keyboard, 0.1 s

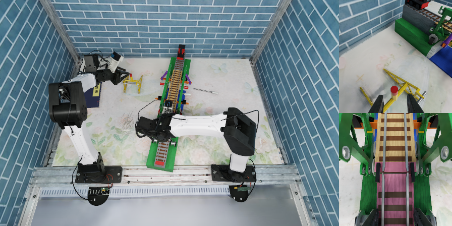R 9 777 385, 10 76 64, 99 1 -17, 43. L -217 751 669, 69 45 57, 66 -6 -75, 30. Camera 890, 2 87 49, 100 -2 0

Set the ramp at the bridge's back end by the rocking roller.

R> z13
